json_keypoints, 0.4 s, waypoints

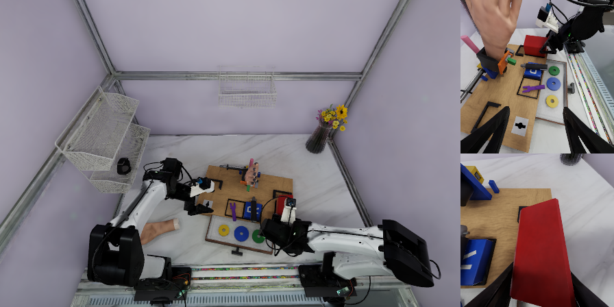R 200 -167 73, 73 -18 -66, -23 -97 1, 58. L 232 131 177, -1 -84 -54, -100 1 0, 80. Camera -119 71 883, 63 -2 -77, -2 -100 1
{"right": {"points": [112.3, -145.3, 152.8, 208.8, -128.8, 73.2, 190.8, -204.6, 73.8]}, "left": {"points": [232.9, 231.8, 242.1, 181.7, 131.4, 177.4, 281.8, 130.2, 177.3]}}

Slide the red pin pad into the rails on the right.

{"right": {"points": [113.7, -146.9, 151.3, 204.9, -147.5, 71.1, 197.1, -183.9, 71.2]}, "left": {"points": [232.8, 230.8, 243.6, 181.5, 131.3, 177.5, 281.4, 129.6, 178.1]}}
